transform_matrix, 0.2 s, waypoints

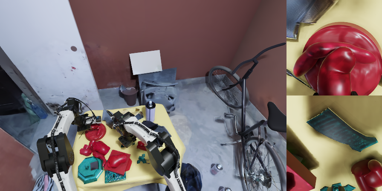R 331 11 78, 0 0 -100, 64 -77 0, 6. L 467 262 87, 23 -25 -94, -97 -10 -22, 32. Camera -63 -48 889, 69 -4 -72, -8 -100 -2
right matrix: 0.769 0.640 -0.004 0.331 0.640 -0.769 -0.004 0.011 -0.006 0.000 -1.000 0.078; gripper: 0.006
left matrix: 0.041 -0.971 0.234 0.467 -0.962 -0.102 -0.252 0.262 0.269 -0.215 -0.939 0.087; gripper: 0.032

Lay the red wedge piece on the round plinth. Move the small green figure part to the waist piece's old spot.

right matrix: 0.771 0.636 -0.001 0.328 0.636 -0.771 -0.003 0.011 -0.002 0.002 -1.000 0.074; gripper: 0.005
left matrix: 0.070 -0.952 0.297 0.468 -0.969 -0.135 -0.205 0.282 0.235 -0.273 -0.933 0.075; gripper: 0.022
